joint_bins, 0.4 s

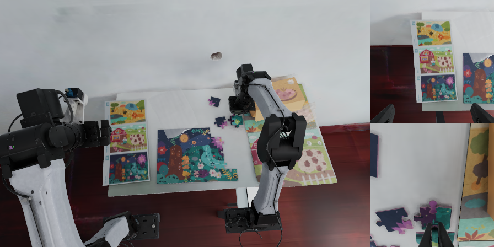R joints 0 127 105 -67 0 2, 429 -231 44, 0 1 -100, -5 -100 -1, 9. L joints 14 77 97 -84 7 12, 274 279 295, 45 -1 -89, 0 -100 1, 95. Camera 52 23 828, 40 -2 -92, -6 -100 0

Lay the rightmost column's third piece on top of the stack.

128 128 128 128 128 128 0 128 128 128 128 128 128 255
